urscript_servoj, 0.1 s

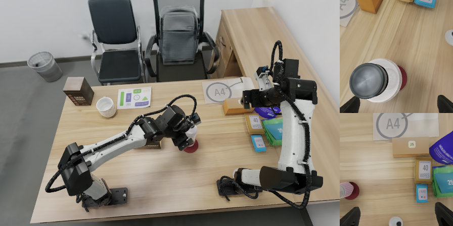R joints -13 77 98 -84 -7 -11, 274 -353 317, 47 1 -88, 0 -100 -2, 94. L joints -58 94 77 -33 9 9, 210 -84 193, 20 -62 -76, -95 -32 2, 93. Camera -110 4 919, 51 -2 -86, -8 -100 -2
servoj([-0.2326, 1.3411, 1.7154, -1.4709, -0.1192, -0.1928]) # right
rq_move(0) # right
servoj([-1.0208, 1.6435, 1.3412, -0.5691, 0.1650, 0.1631]) # left
rq_move(3) # left

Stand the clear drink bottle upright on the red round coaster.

servoj([-1.0007, 1.5764, 1.4037, -0.6967, 0.1629, 0.1830]) # left
rq_move(0) # left
